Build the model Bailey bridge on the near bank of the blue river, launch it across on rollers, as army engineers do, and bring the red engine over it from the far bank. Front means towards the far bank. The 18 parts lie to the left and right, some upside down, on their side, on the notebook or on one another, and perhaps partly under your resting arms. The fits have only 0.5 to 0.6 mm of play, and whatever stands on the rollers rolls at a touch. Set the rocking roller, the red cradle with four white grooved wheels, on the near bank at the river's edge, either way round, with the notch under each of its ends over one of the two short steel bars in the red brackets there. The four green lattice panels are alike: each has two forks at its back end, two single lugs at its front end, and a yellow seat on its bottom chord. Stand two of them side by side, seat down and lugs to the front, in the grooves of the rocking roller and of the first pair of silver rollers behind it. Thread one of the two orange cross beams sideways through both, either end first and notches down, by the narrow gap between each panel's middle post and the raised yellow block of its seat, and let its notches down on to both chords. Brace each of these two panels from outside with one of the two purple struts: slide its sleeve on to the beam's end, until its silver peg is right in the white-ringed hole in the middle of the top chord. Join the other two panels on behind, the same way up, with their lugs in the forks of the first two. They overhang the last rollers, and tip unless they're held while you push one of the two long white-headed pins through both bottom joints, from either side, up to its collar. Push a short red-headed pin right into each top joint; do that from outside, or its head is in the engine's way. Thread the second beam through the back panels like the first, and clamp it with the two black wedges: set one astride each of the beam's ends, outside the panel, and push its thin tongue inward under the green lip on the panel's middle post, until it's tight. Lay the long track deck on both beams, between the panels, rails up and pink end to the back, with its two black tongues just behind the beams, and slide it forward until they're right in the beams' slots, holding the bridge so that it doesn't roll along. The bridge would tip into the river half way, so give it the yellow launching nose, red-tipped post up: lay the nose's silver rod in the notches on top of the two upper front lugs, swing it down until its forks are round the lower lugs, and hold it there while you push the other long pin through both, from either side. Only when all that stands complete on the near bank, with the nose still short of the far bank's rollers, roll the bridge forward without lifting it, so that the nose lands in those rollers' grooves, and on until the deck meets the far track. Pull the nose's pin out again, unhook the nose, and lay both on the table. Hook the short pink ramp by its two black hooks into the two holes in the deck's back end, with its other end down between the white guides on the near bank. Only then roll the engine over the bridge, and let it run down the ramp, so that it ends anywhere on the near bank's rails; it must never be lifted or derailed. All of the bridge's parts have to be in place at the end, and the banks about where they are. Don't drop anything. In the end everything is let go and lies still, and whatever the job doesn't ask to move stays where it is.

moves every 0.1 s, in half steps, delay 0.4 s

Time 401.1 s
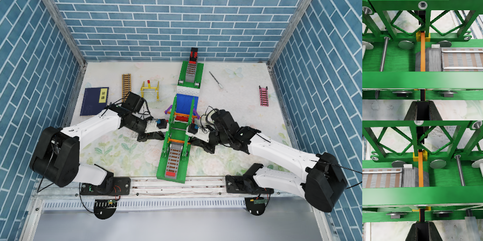C560 R517694332429569514519500598013 L486695337572568489484501401014

R497498497 L501500502
R496500498 L504500502
R494500500500498500490 L506500500
R492500499 L508500501
R490500501 L508500501
R489498499500496500490 L508502503
R490498501 L508502503
